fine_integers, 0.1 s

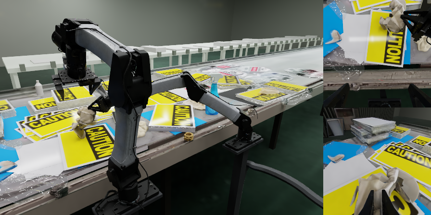R 471 247 169, 61 72 -33, 77 -64 1, 14. L 274 350 304, 45 -1 -89, -3 -100 0, 95. Camera -490 542 534, 75 -56 -36, -60 -80 0
47090,24717,16876,-20141,-9526,-14366,1448,27429,35036,30425,30505,-408,7181,9456

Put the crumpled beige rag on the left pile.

45490,26991,15330,-19565,-9572,-14460,58,27430,35034,30427,30505,-410,7181,9460
